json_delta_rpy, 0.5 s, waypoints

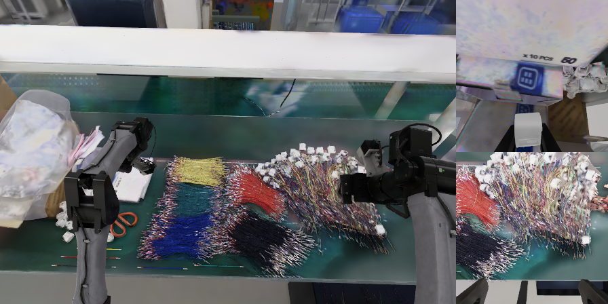R 276 -355 303, 46 -1 -89, -1 -100 1, 92. L 479 399 129, 9 67 -74, -99 0 -12, 24. Camera -70 -17 820, 68 0 -74, 2 -100 2

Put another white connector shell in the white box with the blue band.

{"right": {"position": {"x": -0.1, "y": 0.0, "z": 0.1}}, "left": {"position": {"x": 43.1, "y": 48.5, "z": -14.5}, "rotation": {"roll": 8.1, "pitch": 3.5, "yaw": -6.9}, "grip": 0.22}}
